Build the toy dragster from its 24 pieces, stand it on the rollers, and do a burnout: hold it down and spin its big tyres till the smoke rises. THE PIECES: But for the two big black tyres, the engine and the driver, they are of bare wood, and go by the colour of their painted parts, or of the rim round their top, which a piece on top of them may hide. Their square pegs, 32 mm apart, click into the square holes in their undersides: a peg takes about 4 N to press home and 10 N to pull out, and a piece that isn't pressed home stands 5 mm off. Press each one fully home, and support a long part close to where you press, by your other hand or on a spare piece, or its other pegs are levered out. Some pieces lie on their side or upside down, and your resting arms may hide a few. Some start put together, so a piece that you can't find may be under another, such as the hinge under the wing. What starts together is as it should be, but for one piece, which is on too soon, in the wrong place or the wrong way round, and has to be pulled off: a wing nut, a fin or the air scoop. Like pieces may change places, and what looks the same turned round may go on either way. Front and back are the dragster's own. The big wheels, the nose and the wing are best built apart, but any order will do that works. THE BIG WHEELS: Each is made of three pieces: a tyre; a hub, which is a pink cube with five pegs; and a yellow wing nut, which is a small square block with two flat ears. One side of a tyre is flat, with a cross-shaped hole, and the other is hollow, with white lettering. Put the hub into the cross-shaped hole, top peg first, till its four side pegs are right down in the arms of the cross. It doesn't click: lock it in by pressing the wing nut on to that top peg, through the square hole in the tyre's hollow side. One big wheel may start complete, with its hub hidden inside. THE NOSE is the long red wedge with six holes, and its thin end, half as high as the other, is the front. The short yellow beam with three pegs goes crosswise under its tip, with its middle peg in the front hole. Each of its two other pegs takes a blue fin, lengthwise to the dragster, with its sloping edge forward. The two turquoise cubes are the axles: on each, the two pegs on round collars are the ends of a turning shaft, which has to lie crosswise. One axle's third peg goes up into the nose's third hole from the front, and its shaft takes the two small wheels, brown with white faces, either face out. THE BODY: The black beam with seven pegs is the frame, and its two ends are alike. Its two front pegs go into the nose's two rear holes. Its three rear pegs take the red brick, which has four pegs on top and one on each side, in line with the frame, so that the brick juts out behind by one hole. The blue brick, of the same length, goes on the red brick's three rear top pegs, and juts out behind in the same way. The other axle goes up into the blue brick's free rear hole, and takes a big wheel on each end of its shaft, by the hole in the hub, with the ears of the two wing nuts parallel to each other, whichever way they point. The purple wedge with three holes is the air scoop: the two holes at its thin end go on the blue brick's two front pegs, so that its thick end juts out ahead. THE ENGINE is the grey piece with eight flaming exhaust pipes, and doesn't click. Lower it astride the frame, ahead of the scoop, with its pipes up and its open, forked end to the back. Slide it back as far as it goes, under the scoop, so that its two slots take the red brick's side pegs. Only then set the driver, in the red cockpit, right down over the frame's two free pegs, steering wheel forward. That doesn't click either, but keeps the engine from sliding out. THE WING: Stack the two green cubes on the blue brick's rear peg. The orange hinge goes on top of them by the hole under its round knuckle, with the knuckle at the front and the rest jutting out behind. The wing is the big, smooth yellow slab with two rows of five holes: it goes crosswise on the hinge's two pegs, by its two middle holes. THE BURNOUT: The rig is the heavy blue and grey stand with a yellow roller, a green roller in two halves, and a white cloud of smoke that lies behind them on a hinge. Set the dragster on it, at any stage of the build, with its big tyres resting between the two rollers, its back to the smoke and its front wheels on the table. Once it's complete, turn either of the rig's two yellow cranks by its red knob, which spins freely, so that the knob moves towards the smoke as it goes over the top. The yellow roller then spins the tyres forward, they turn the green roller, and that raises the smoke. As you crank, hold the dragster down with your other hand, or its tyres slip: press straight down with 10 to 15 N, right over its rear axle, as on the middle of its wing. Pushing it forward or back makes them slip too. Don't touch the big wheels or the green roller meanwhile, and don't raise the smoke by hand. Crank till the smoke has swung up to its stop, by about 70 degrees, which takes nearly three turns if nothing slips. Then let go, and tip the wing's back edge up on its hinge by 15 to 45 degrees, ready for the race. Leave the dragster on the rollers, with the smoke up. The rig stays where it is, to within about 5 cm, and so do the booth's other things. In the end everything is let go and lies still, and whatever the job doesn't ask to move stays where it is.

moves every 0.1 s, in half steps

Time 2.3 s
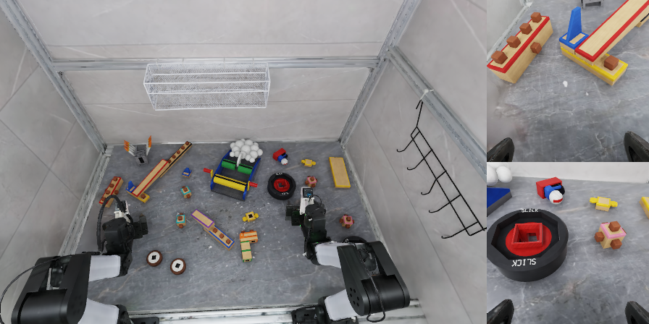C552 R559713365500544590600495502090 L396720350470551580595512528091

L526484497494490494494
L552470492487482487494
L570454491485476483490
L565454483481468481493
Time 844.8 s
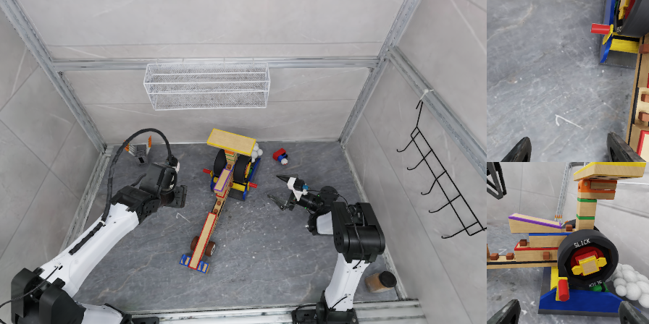C552 R529691369410496542542479588080 L445684357506580560599502488063

L447492528514492497500
L458494534514496497500
L460498544514496499500
L450510554514494499500
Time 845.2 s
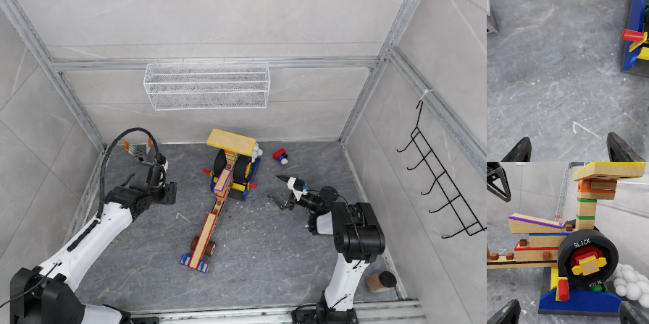C552 R529691369410496542542479588080 L436686362502578562600501495063

L454518548510494500500
L456516554510494500506
L457504562514494501506
L445498576518492499500
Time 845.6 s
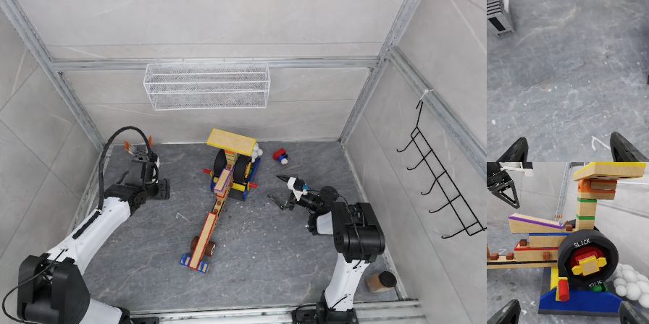C552 R529691369410496542542479588080 L427692368497578562600502502068

L461488562518496499500
L463484566518496499500
L465482574520496499500
L454490586518494501500
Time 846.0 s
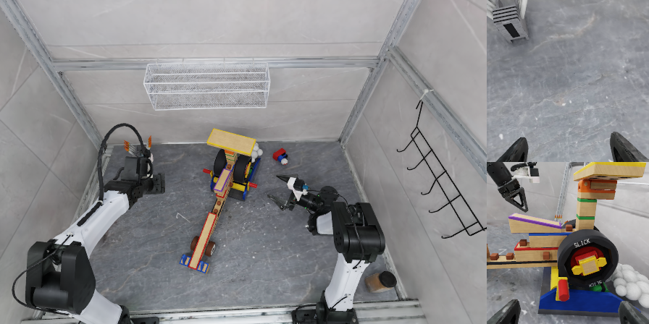C552 R529691369410496542542479588080 L420695376494577564600501508068

L461490566516496501500
L463490566516496501500
L463488572516496501500
L452490588518494501500
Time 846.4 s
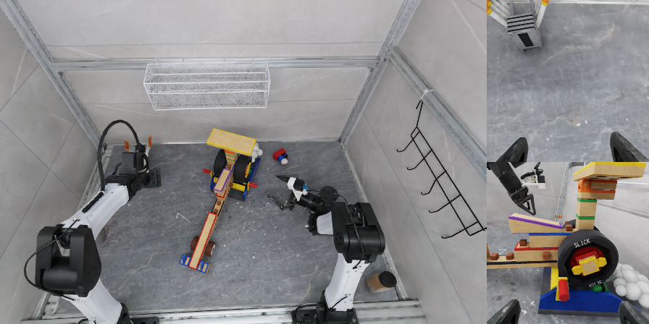C552 R529691369410496542542479588080 L413699384491576564599501513068

L463488568516498503500
L463492566514498503500
L463490572514498503500
L452492588516496501500
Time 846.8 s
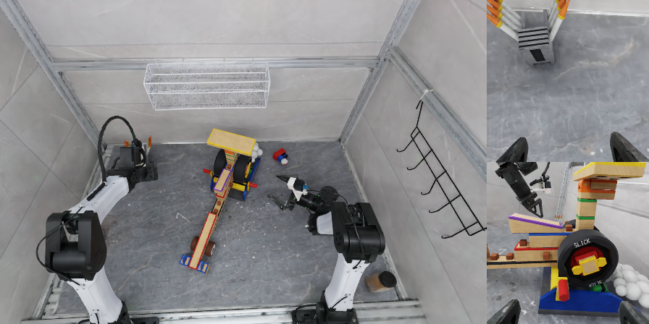C552 R529691369410496542542479588080 L407703393488575565598501517068

L461492566514496501500
L459496562512496503500
L459494568514496503500
L457492574514496503500
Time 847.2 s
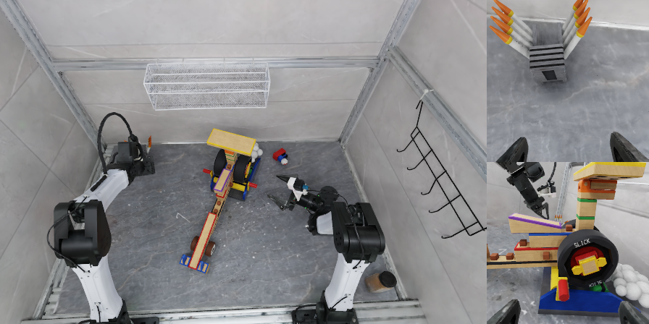C552 R529691369410496542542479588080 L401706402485574566598501521068

L453500564510492500500
L458502552508492500500
L468496541506494500500
L474496533506494500500
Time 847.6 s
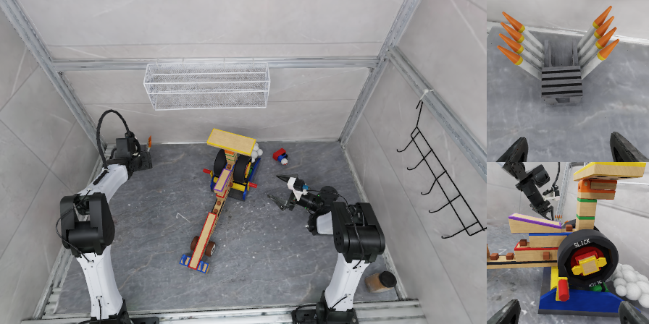C552 R529691369410496542542479588080 L395709409483573566597501525068

L477496529504494500500
L477498527504494502500
L479500523
L479502519
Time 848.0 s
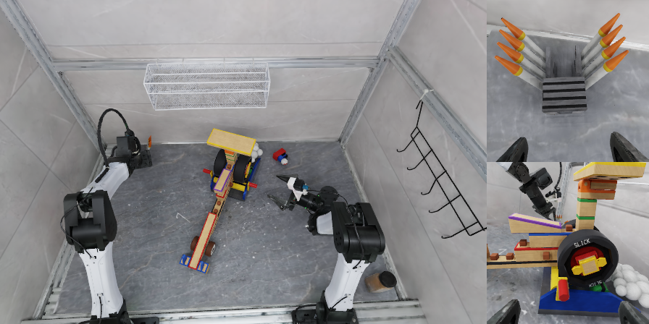C552 R529691369410496542542479588080 L394711413482573566597500526068

L481500519
L481496517
L483496515
L483498517
